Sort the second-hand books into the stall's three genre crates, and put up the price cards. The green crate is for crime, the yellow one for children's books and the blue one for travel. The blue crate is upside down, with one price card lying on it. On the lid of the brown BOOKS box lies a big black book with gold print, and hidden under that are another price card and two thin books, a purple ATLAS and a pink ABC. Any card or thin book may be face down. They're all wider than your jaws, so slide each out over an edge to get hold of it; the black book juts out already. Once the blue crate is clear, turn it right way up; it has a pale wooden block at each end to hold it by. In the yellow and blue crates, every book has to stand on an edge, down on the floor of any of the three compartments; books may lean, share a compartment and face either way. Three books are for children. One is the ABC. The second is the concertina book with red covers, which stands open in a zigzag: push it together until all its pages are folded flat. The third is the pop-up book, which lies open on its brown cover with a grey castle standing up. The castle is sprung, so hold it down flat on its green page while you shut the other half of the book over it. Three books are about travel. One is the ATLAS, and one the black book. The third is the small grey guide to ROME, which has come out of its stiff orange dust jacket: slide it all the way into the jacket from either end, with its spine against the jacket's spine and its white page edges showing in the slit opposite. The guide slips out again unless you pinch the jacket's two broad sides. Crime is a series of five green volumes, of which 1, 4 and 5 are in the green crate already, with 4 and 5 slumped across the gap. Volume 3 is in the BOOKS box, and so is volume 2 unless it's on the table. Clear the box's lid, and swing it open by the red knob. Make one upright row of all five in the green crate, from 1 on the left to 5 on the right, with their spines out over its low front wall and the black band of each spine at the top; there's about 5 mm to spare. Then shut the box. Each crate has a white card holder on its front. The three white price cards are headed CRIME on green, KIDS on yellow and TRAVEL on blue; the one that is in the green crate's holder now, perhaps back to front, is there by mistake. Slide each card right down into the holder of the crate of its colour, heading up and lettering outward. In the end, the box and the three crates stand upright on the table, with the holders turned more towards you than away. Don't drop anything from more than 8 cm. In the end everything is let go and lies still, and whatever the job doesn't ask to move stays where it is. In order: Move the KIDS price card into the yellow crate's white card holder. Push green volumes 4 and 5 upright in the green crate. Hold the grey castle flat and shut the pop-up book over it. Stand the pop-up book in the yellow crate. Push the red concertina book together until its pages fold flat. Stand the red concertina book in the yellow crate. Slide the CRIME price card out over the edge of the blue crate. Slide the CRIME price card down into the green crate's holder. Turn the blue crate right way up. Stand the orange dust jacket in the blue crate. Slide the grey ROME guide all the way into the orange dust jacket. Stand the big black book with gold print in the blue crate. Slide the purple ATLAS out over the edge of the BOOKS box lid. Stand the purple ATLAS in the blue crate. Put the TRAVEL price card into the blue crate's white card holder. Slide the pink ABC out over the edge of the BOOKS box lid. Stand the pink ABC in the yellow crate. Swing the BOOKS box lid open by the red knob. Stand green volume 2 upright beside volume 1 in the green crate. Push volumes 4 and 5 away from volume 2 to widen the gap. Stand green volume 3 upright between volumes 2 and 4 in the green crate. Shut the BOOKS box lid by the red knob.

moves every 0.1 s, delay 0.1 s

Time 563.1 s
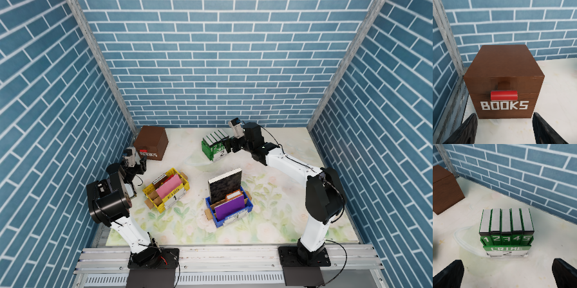C550 R517668402450548572583502556090 L403692391512517598599500488059

R506501491
R506499492
R506499492
R505497493
R503494495
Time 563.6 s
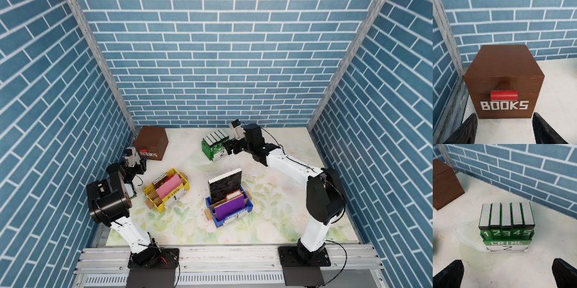C550 R519670400450551570582503557090 L403692391512517598599500488059

R501494498
R500498499
R500502500
R500503500
R500502501
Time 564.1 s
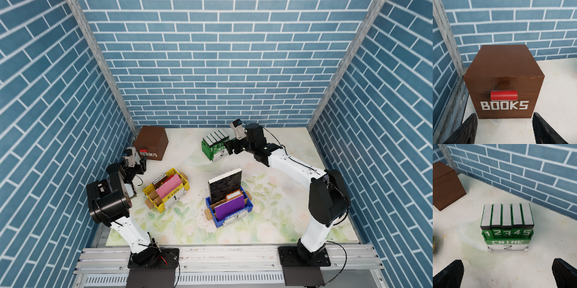C550 R519668399449550570582503557090 L403692391512517598599500488059

hold
hold
hold
hold
hold
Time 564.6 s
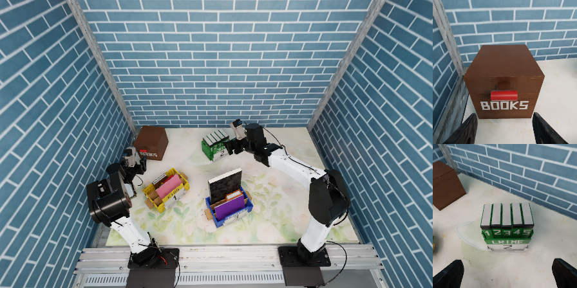C550 R519668399449550570582503557090 L403692391512517598599500488059

hold
hold
hold
hold
hold
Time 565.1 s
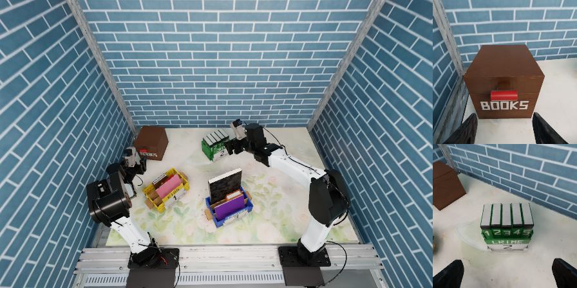C550 R519668399449550570582503557090 L403692391512517598599500488059

hold
hold
